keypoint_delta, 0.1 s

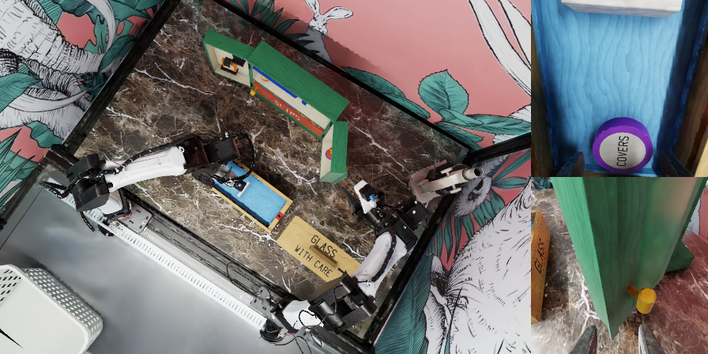R 237 1074 102, -58 38 73, 78 0 62, 29. L -154 1152 159, 9 100 -3, -53 2 -85, 56. Camera 1229, 0 99 12, 100 0 0

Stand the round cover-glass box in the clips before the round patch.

R500500500497499497504499503 L503511500495500499494502500
